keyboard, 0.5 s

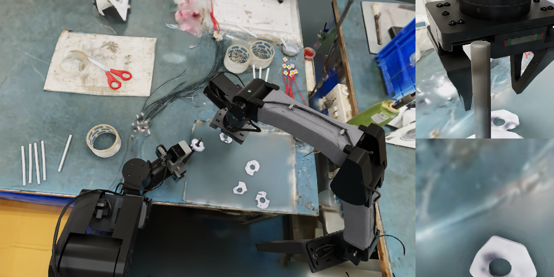R 149 690 325, 2 98 18, 87 7 -48, 59. L 44 653 247, 79 6 62, 61 11 -79, 7. Camera 744, 12 91 39, 99 -13 0

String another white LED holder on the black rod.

R> d1 f11 k1 l1 L> x7
